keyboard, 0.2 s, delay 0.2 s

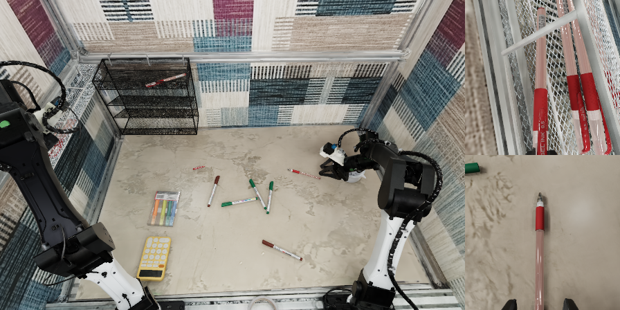R 343 818 583, -70 67 26, 35 1 94, 32. L -516 475 440, -55 67 50, 67 71 -21, 9. Camera 880, -1 78 63, 100 1 0

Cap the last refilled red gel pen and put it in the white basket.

L> x9
